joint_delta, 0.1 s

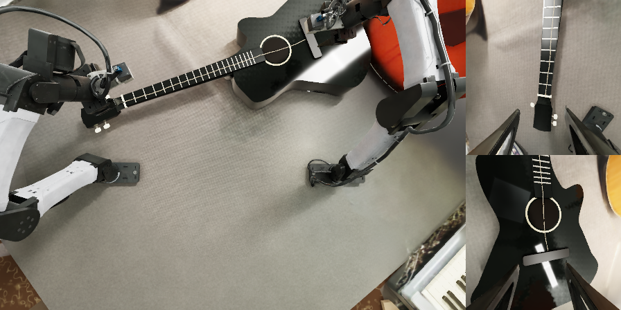R joints 9 116 117 -79 -22 -97, 409 -268 203, 13 41 -90, 93 27 25, 64. L joints -17 65 66 -71 8 49, 220 311 206, 30 -24 -92, -89 -42 -18, 64. Camera -3 9 825, 8 -4 -100, 1 -100 4

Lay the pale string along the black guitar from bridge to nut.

done
